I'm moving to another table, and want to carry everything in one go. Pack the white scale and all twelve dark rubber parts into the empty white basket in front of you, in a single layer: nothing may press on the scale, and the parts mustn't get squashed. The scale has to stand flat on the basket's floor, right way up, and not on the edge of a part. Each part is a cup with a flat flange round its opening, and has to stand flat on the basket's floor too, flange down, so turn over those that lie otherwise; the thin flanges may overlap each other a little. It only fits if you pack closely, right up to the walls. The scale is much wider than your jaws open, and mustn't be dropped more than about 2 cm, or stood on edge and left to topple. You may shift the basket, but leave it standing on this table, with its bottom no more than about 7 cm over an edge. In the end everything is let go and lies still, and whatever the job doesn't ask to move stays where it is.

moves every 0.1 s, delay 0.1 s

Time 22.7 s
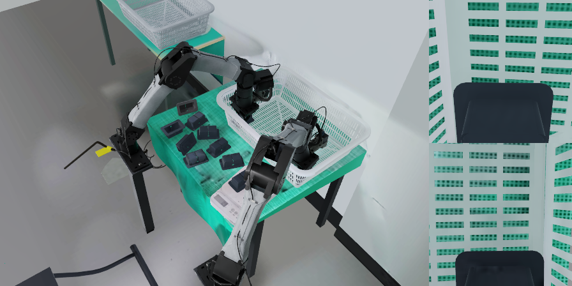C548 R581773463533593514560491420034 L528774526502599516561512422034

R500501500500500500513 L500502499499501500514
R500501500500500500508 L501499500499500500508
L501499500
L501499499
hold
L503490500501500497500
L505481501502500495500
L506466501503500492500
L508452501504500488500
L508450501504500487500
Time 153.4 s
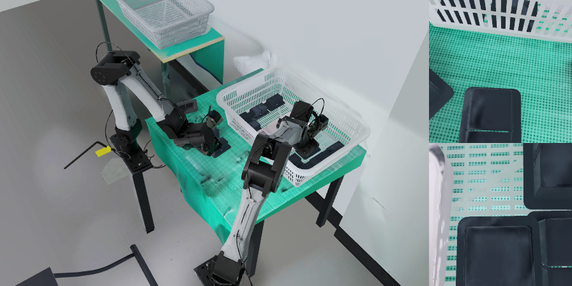C548 R584766481543582538559506420034 L503768489556565551570496429054

R501513506 L501529511502505508500
R500517505 L499525507501505507500
R499522504 L497521504501505506500
R499523503 L497519503500505505500
R498517502 L494516502500504505495
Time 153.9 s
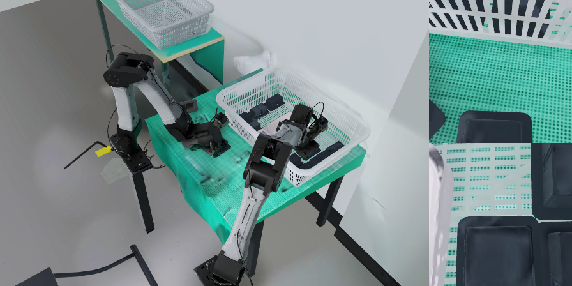C548 R585771484544580540559507420034 L507774494555566552570498428054

R498511501 L492513500500504505495
R498507501 L491511498500504505491
R498506501 L492510498500503504491
R498506501 L492510498499503504491
R498504501 L492510498499503504491
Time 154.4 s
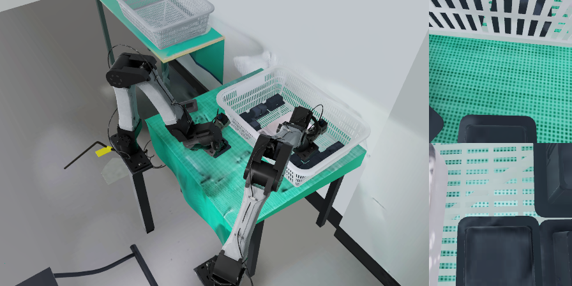C548 R585773484544581539559507420034 L507776495554566551569500428041

R498503501 L493509498499503503491
R498503501 L496505499500502502491
R498503501 L497504499500501502492
R499503501 L497504499500501502495
R499502500 L497504499500501502495
